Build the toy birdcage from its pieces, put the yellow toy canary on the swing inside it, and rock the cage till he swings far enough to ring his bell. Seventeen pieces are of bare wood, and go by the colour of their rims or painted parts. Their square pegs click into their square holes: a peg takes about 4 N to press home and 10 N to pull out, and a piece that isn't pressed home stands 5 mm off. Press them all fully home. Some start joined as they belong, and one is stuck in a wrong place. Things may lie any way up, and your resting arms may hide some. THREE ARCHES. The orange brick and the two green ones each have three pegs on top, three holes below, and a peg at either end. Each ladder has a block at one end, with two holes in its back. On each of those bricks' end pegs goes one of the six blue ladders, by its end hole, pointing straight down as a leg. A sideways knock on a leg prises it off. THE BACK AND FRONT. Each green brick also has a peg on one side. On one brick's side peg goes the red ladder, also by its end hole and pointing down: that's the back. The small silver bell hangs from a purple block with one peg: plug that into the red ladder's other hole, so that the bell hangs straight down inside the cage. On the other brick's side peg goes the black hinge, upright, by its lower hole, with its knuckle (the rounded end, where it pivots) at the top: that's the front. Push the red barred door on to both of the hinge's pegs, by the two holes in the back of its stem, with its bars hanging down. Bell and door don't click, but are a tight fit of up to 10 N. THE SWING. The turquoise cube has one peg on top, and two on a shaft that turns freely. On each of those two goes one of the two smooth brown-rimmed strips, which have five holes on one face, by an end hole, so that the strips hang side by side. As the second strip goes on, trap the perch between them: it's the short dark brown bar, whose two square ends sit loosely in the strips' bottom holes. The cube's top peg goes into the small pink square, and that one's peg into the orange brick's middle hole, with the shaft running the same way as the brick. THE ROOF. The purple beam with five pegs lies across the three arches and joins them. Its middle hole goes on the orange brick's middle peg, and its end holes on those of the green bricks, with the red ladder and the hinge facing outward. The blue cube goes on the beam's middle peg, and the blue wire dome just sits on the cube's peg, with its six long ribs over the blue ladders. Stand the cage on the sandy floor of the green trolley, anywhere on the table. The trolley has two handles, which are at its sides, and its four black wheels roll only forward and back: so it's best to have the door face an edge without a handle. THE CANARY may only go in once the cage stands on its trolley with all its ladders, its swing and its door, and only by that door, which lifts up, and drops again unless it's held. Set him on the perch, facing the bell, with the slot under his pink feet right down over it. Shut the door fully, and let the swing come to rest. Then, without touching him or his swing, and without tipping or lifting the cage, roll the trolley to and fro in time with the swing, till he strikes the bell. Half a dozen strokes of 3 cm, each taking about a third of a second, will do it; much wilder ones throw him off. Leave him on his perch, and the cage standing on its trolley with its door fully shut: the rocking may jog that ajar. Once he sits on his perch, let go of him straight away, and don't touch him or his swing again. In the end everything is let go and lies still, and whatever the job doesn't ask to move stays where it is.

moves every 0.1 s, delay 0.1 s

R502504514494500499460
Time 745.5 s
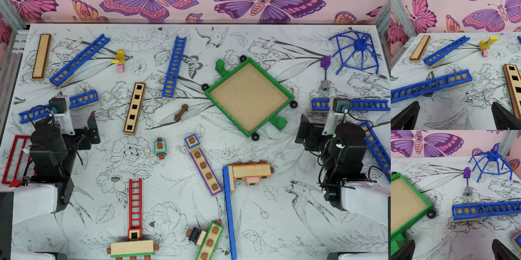C567 R581699344509546588599500489092 L422696347494539592600505504093

R503508527489500499460
R505511544482500499472
R507513549477500498492
R509518543472500498500
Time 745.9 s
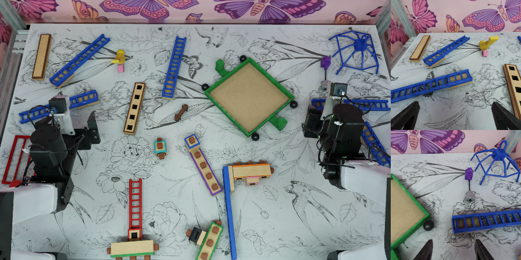C567 R581700355510554584599499489048 L422696347494539592600505504093

R509523533469500499500
R510526522466499499500
R510526516464499500500
R511522510464499501500
